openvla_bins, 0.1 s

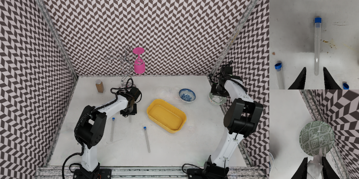R 554 30 938, 32 35 88, 89 21 -41, 30. L -37 153 934, 0 42 91, 100 -4 2, 36. Camera 878, -1 -63 -78

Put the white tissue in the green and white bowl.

130 128 130 128 128 128 0 128 128 128 128 128 128 94
